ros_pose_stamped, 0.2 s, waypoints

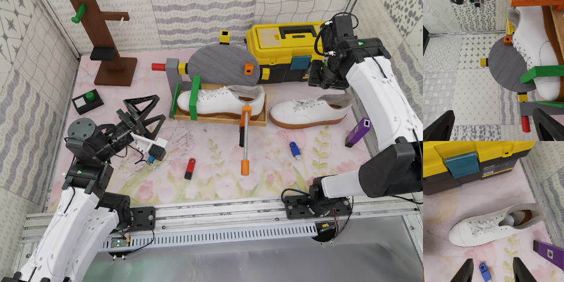R 308 -331 239, 46 -23 -86, -33 -94 8, 45. L 211 151 283, 62 -78 2, 5 1 -100, 88. Camera -192 26 833, 48 -2 -88, -7 -100 -2
right_pose: {position: {x: 0.3081, y: -0.3306, z: 0.2393}, orientation: {x: 0.951, y: -0.151, z: 0.256, w: 0.083}}
right_gripper: {position: 0.0454}
left_pose: {position: {x: 0.2107, y: 0.1507, z: 0.2828}, orientation: {x: -0.216, y: 0.666, z: -0.668, w: 0.251}}
left_gripper: {position: 0.0882}

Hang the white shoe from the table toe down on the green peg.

right_pose: {position: {x: 0.3155, y: -0.3625, z: 0.2189}, orientation: {x: 0.955, y: -0.116, z: 0.265, w: 0.062}}
right_gripper: {position: 0.0500}
left_pose: {position: {x: 0.2054, y: 0.1532, z: 0.2930}, orientation: {x: -0.150, y: 0.646, z: -0.676, w: 0.322}}
left_gripper: {position: 0.0891}
